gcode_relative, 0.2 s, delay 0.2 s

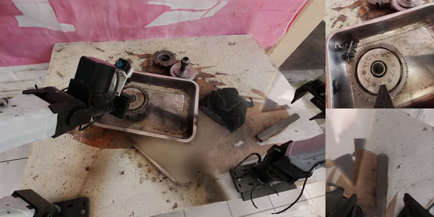R 162 -507 93, 1 -2 -100, -95 -30 0, 72. L 284 85 99, 55 -41 -73, -60 -80 0, 0. Camera -34 60 541, 51 -17 -84, -19 -98 8

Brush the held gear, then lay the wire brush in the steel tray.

T1 G91 G1 X-0.2 Y-0.2 Z-0.3 A0.0 B0.0 C0.0 S71.8
T2 G91 G1 X0.0 Y0.2 Z0.3
